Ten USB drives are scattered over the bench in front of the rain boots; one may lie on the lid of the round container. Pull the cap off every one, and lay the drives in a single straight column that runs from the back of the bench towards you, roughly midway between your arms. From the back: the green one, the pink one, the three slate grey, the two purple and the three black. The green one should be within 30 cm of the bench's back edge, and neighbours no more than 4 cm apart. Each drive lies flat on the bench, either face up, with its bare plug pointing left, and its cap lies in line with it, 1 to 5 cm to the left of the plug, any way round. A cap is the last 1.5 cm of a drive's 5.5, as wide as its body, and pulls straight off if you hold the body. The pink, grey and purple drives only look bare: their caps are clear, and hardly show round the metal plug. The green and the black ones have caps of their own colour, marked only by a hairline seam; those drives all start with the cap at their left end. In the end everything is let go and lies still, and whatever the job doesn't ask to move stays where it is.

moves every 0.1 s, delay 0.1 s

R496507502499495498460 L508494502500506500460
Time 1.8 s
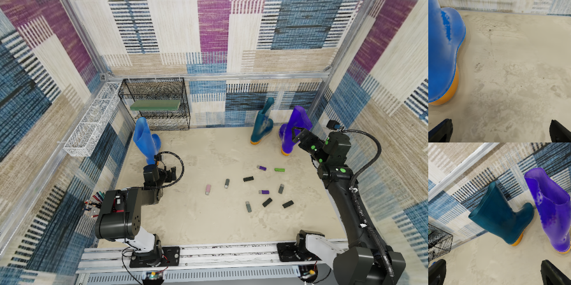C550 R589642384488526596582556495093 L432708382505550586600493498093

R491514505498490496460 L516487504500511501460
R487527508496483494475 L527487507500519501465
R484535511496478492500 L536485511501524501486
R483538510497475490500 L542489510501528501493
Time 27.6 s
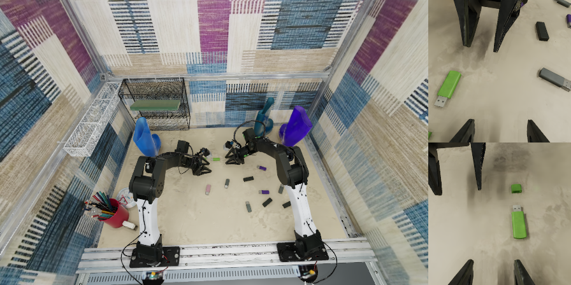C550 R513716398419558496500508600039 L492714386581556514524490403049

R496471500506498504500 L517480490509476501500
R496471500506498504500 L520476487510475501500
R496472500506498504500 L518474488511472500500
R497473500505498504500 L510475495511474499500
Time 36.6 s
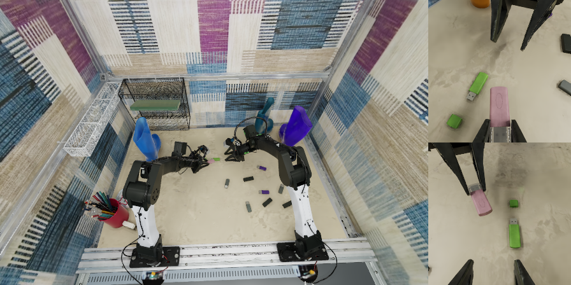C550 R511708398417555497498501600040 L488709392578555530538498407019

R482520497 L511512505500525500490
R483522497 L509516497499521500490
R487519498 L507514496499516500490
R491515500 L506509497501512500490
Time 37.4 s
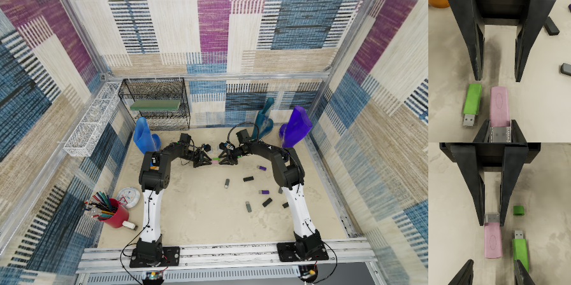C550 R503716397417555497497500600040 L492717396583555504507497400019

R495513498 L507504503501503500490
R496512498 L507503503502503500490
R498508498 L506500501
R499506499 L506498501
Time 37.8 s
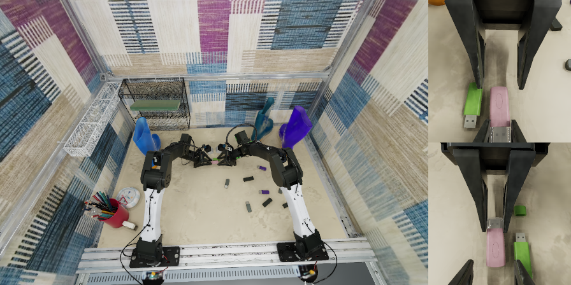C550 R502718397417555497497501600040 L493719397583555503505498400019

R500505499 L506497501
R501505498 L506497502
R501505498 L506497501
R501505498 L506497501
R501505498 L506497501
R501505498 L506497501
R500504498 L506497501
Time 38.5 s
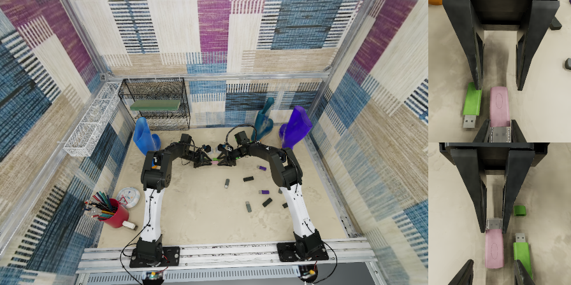C550 R501719397417555497497501600040 L493719397583555503504498400019

R500503499 L506497501
L504498501
L502499501
hold
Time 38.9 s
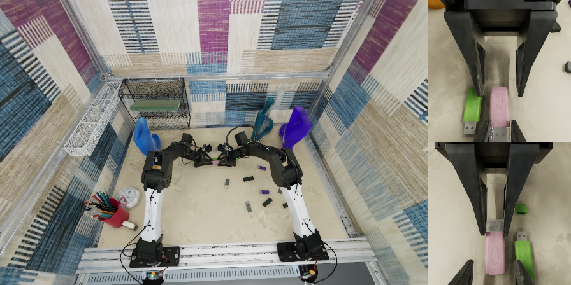C550 R502719397417556497498501600040 L494718397583555502503499400019

hold
hold
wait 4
R498499500500500502500
R496499500500500504500
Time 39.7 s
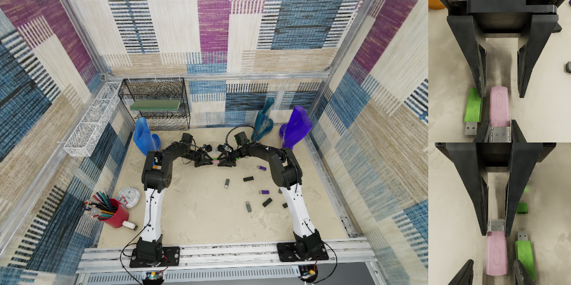C550 R501720397417556497498502600040 L494718397584555502503499400019

R495498501500500505500
R494496501500500505500
R495495500500499505500
R496494499499499504500
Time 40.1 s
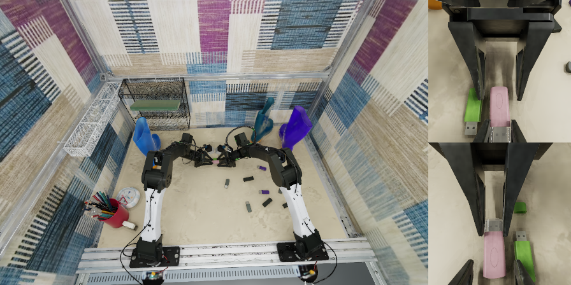C550 R501721398416554499500501600040 L494718397584555502503499400019

R497494498499498503500
R497495498499498503500
R497495498499498503500
R497494498500498503500
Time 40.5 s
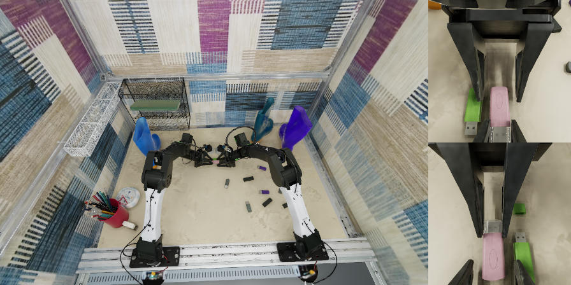C550 R501721398416554499500502600040 L494718397584555502503499400019

R497493499500498503500
R497493498500498503500
R497493499500498503500
R497493499500498503500
R497493499500498503500
R497493499500498503500
R497493498500498503500
R498493499
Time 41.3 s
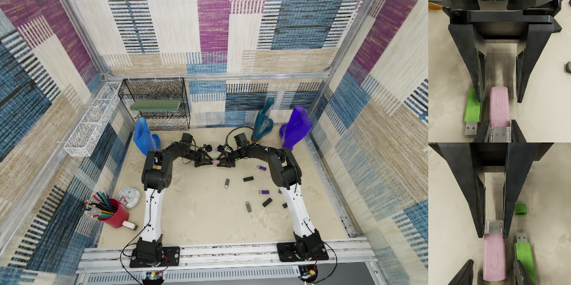C550 R500721397415553498499502600040 L494718397584555502503499400019

R498494500
R498495500
R499495501
R499495501
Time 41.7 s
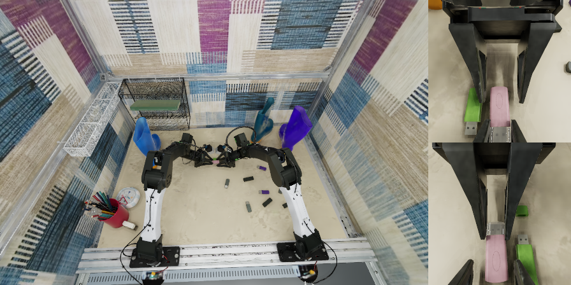C550 R500721397415553497498502600040 L494718397584555502503499400019

R499495501
R499495501
R499495501
R499496501
R499496501
R499496502
R499496502
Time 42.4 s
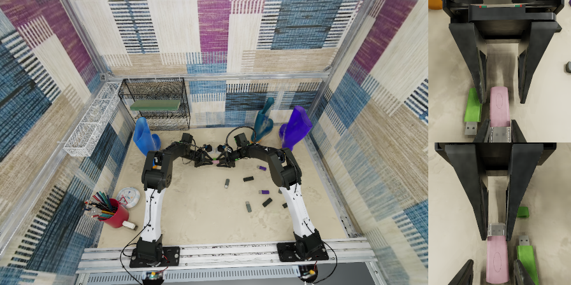C550 R500720397415552497498503600040 L494718397584555502503499400019

R499496502501500500469
R499496502501500500469
R500497501501500500484
R499497501501500500490
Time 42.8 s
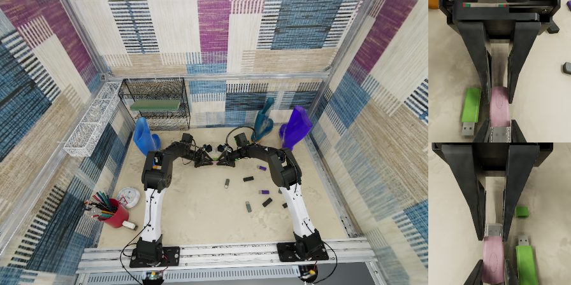C550 R500720397415552497498502600019 L494718397584555501503498400019

R499497501501500500490
R499497501500500500491
R499497501 L500501501500500500514
R499497501 L500501501500500500508
R499497501 L500500501500500500505
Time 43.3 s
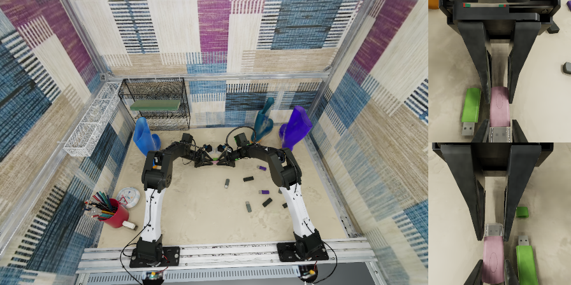C550 R500720397415552497498502600019 L494718397584555501503498400025

R499497501
R499497501
R500498501
hold
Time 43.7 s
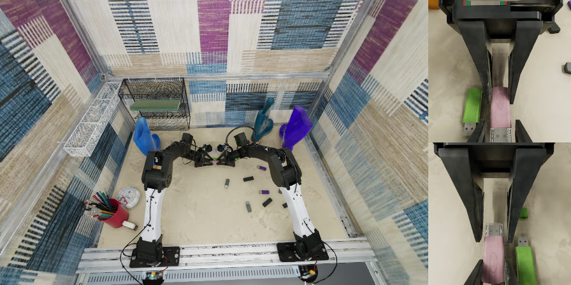C550 R500720397415552497498502600019 L494718397584555501503498400027

L492501500
L486501501500499500500
L486501501
L489501500
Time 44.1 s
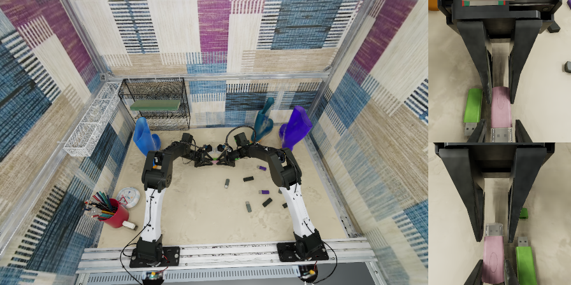C550 R500720397415552497498503600019 L494718397584555502502500400027

L492501499499499500482
L495500498499499500482
L495500500499499500491
L495500500500499500492
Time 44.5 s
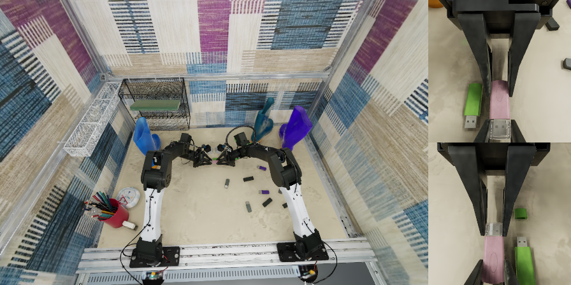C550 R500719397415552497498502600019 L493718397584555501503499400018

L496500500500499500492
L495500500500499500492
L492500500
L488500500
R501501500 L483502499
R501502500 L478502499
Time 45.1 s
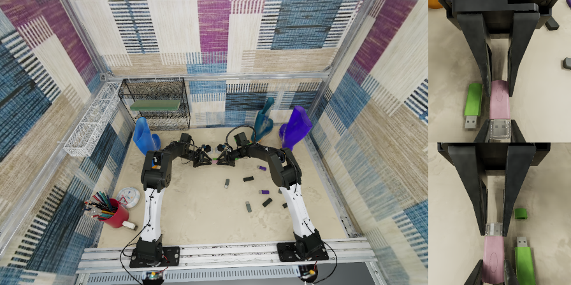C550 R500719397415552497498502600019 L492718397584555501502500400018

R503504499 L475505499
R505506499 L474507499
R507507499 L475509500498498501490
R508509499 L475511500498498502490
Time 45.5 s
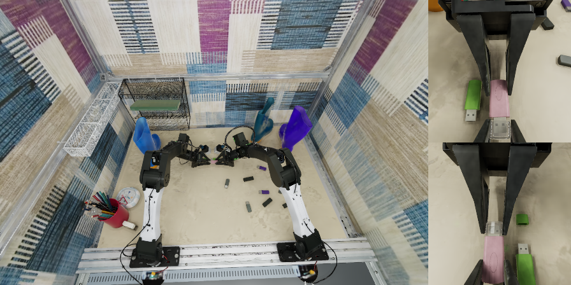C550 R498719397414551497497500600019 L490718396585553501500500400018

R510511498 L474513500498497503490
R512512499 L473514500498497504490
R513512500 L473515501498496504490
R514513499498502499490 L473516501498496505490
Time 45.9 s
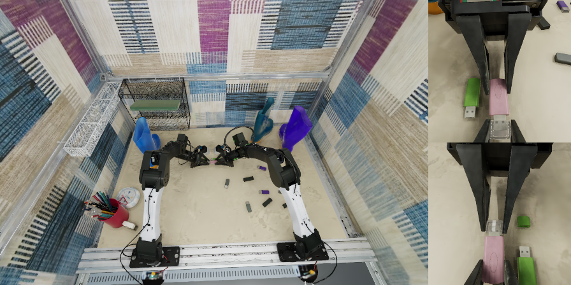C550 R497719396414551496496500600019 L489718396586551499499501400018

R515513500497502499490 L474516501497496505490
R514512500497502499490 L476515501497496505490
R508508499 L485511498497498504490
R505508497 L493507496498499503490
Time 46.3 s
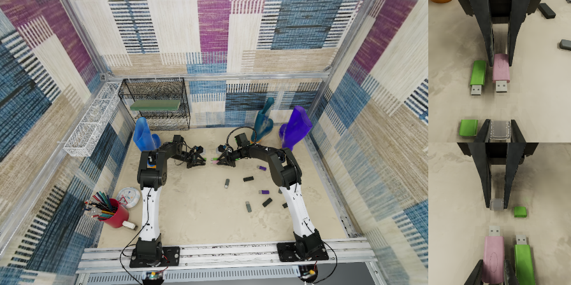C550 R501720398414551498498501600019 L483721397585552502502501400018

R503508496 L495505496498499502490
R503508496 L496504496498499502490
R503508496 L496504496498499502490
R503508496 L496505496498499502490
R503508496 L495505496498499502490
R503507497 L495504496498499502490
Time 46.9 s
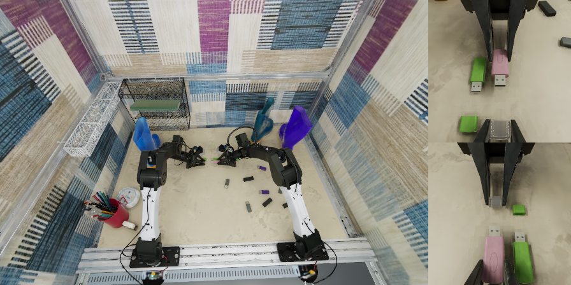C550 R501721398414551498498501600019 L483721397585553502502501400018

R502505498 L496504496498499502490
R502503499 L496504496498499502490
R502502500 L496505496498499502490
L496505496498499502490
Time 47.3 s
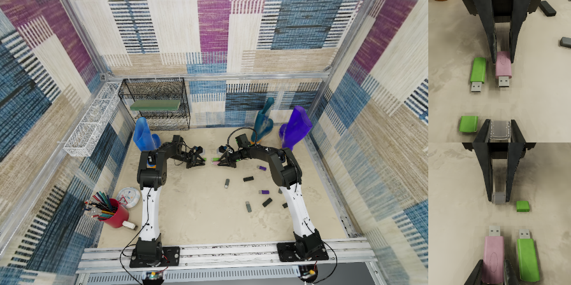C550 R502722397414551497498503600019 L483721397585553502502501400018

L496504496498499502490
L495505496498499502490
L495504497498499502490
L496504496498499502490
L496504496498499502490
L496504496498499502490
L495504496498499502490
L496505496498499502490
L496504496
L497504496
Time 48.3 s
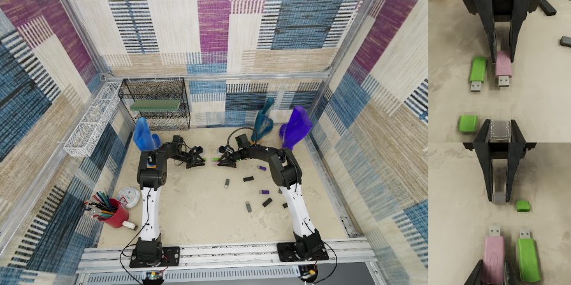C550 R502722397414551497498502600019 L483721397585553502502501400018

L497503497
L497503497
R500504500 L497506497
R500506500 L497510497
R500506500500500499514 L497510497498499502514
R500504500500500499511 L497510496498499502512
R500502500500501499508 L497509496498499502509
R500502501 L497507497
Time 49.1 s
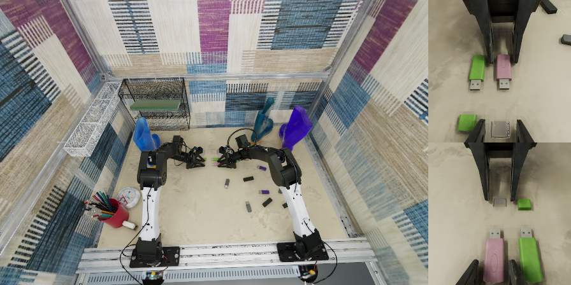C550 R502723397414551497497502600030 L482722397585553502502501400029

R501502501 L497506497
R501502501 L497506497
R501495501 L497499497
R501488501 L497492497
R506470501 L492474497
R512453501 L487456497
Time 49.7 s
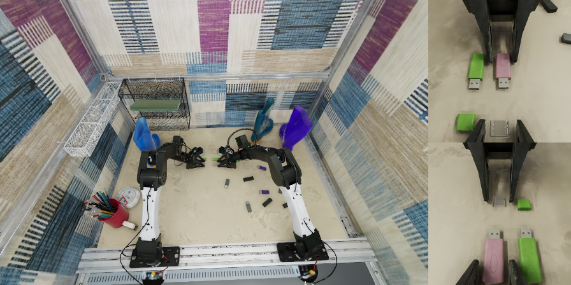C550 R502723397414551497497501600030 L482722397584554502502500400029

R521450492500501497500 L489453494500493501500
R528449486503501497500 L491454490502487501500
R527456484505500498500 L494465488502485501500
R520470485504500497511 L502477489502480501521
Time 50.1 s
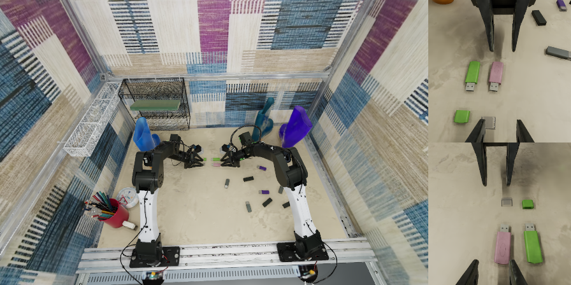C550 R507715393415553496498505600030 L481713392584554504507496400029

R511480489503500497511 L509486489503476501521
R506485493502500497506 L517489484503473501512
R503485496502500498500 L524483489506471500500
R501482501504500499500 L526479496509469500500
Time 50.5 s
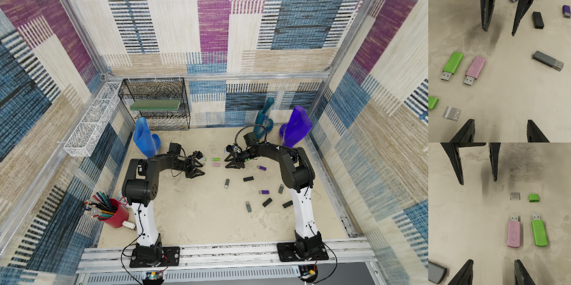C550 R512713390416554495498506600040 L483714380580558517526492404049

R501481502504501499500 L523478499509467499500
R501481502504501499500 L521478499509466498500
R501481502504501499500 L519477499509465498500
R501481502504501499500 L518477498509464497500
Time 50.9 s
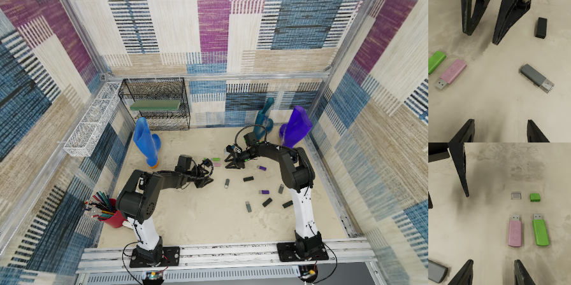C550 R512713389416554495498506600040 L493715370571561535548495412049

R501481502504501499500 L517476497509463497500
R501481502504501499500 L516477496509462496500
R501483502504501499500 L513477495508461496500
R500490501 L512479495508461495500
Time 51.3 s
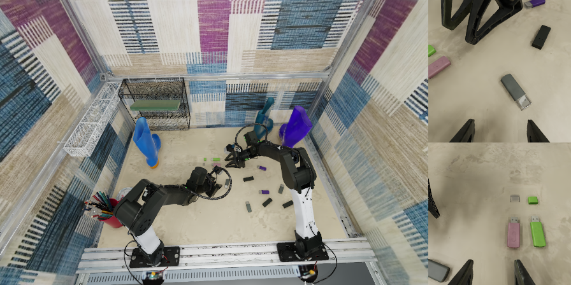C550 R512710390416554496498504600040 L503714362558562552567499426049

L509480496508461495500
R500504500 L500481503507468495500
R500504499 L497489509507470495500
R500504499 L496497512506472496500
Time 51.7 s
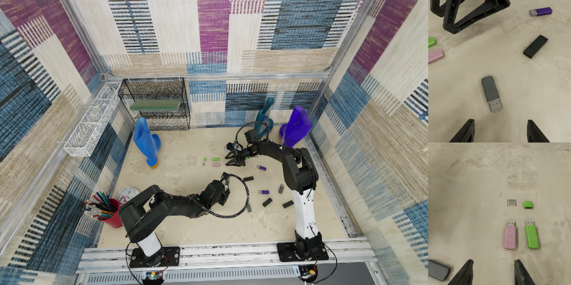C550 R512707390416554498498501600040 L510712356542560568584501446049

R500504499 L498504510505474497500
R500504499 L501502506505479497500
R500504499 L498498509505483496500
R500504499 L495496512505486496500
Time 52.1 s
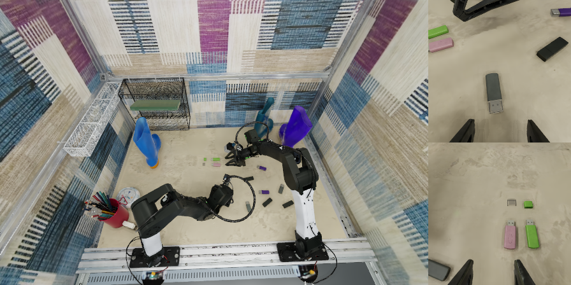C550 R512707390416555498498501600040 L511717355531560574591503459049

R500504499 L495497511505488496500
R499503499 L498497510505490496500
R499502499 L500496510505491496500
R499502499 L503493510506492495500
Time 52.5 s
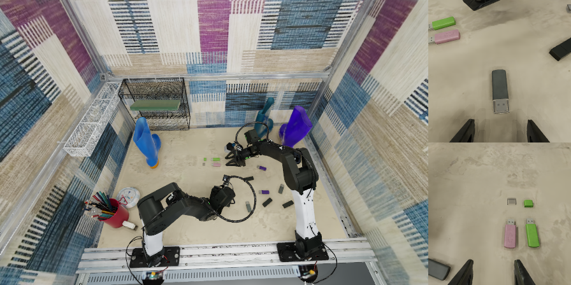C550 R512708390417555498499501600040 L510721356525561576594504466049

R499502499 L502490510506493495500
R499502499 L502488509506493495500
R499502499 L501486508506494495500
R499502499 L501486508505494496500
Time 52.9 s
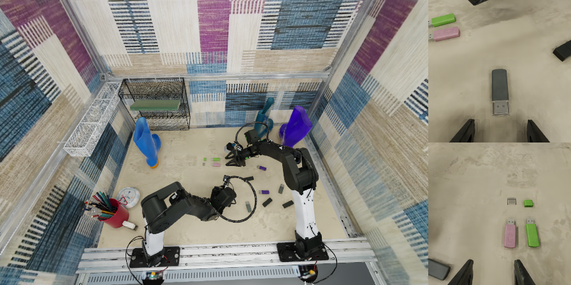C550 R512708390417555498499501600040 L511721357524560576595503468049

R499502499 L500488507505495496500
L500488507505495496500
L499489506505495497500
L499489506505495497500
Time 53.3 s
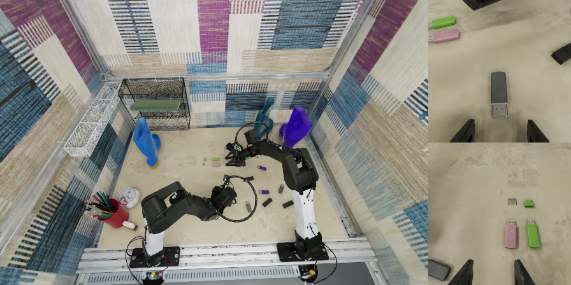C550 R512708390417555498498501600040 L511721357524559577595503468049

L499489506505495497500
L499489506505495497500
L499489506505495497500
L500490506504496497500
L500492505503497497500
L501494503502498498500
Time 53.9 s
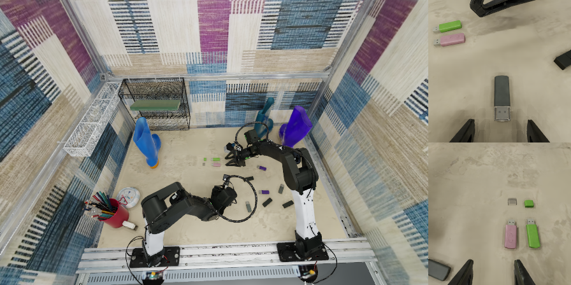C550 R512708390417555498498501600040 L511720358522557579596503471049

L501495502
L501496502
L501497501
L501497501
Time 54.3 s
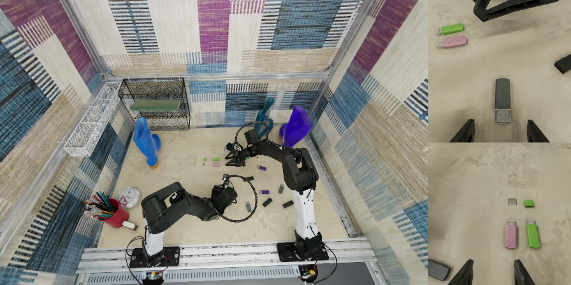C550 R512708390417555498498501600040 L511719358522556580596502472049

L501497501
L501497501
L501497501
L501497501
L501497501
L501497501
L501498501
L501502504
L501507507
L500513508
L499519508
L498519506
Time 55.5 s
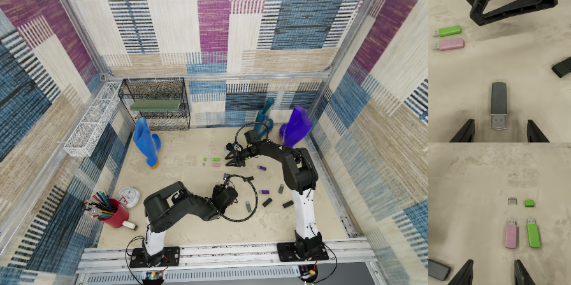C550 R512708390417555498498502600040 L512720359522555581596501473049

L498516505499500500500
L499511504
L499509503
L498509502499501501460
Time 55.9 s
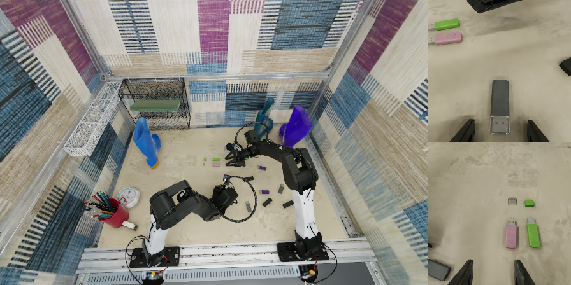C550 R512708390417555498498502600040 L512723360522554581596500474049

L497509501499501502460
L497509501498501502477
L496509500498501502493
L496509500498501502493
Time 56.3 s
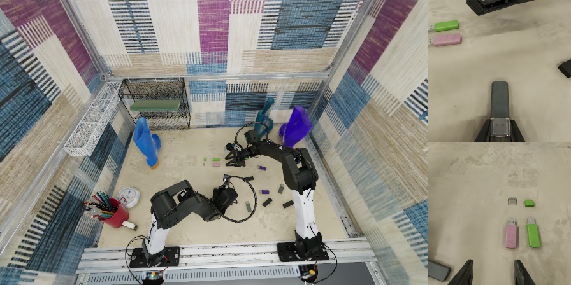C550 R512708390417555498498502600040 L513723361522553581596500474017

L496509500498501503493
L496494500498501503490
L496479500498501503490
L496465500498501503490
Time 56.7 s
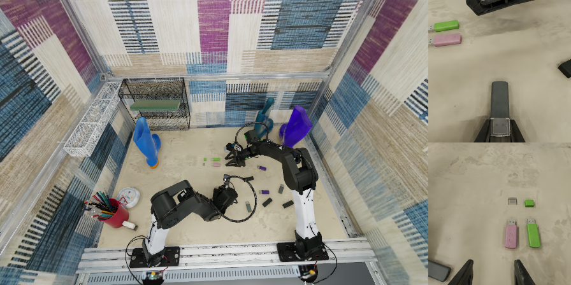C550 R512708390417555498498502600040 L512723361522554581596500474017

L497467501
L493471504498509502490
L487480506497517505490
L481491511496523506490
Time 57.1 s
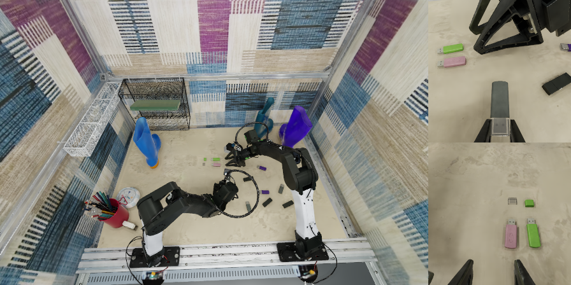C550 R512708390417555498498502600040 L512710363526552581595498470017

L482497512497528505490
L487505510497532505490
L491506507498535503490
L496501507500536501490
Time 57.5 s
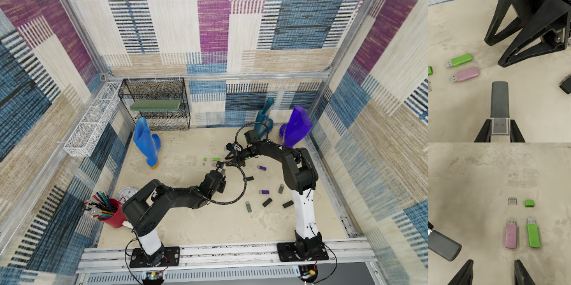C550 R512708390417555498498502600040 L504709370537556574589500455017

L497497507501537499490
L498496506502538498490
L499495507502538498490
L499499506501538499490
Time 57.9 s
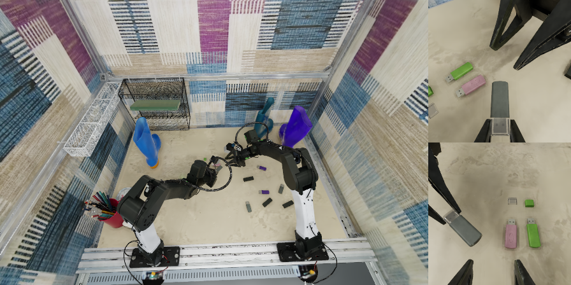C550 R512708390417555498498502600040 L499708377555556562575500434017

L498504503499538500490
L495507500498538500490
L493508498497538500490
R495504499 L494509496496537499490
